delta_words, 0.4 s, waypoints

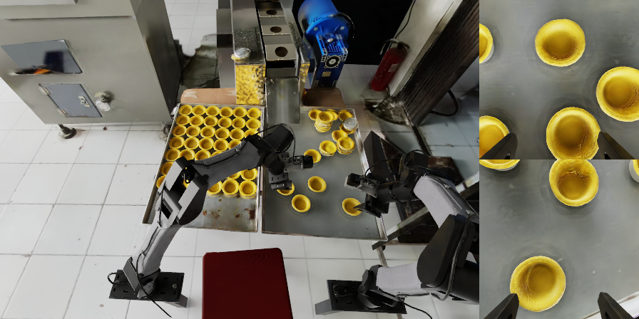R 385 750 364, -36 88 31, 36 -17 92, 76. L 160 753 442, 53 85 5, -3 8 -100, 76. Camera 814, -1 82 57, 100 1 0

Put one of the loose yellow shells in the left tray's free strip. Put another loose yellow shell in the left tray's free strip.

R left 11 down 1 near 3 ccw 2 tipleft 3 close 1 L right 5 down 1 near 12 tipnear 2 cw 3 close 1
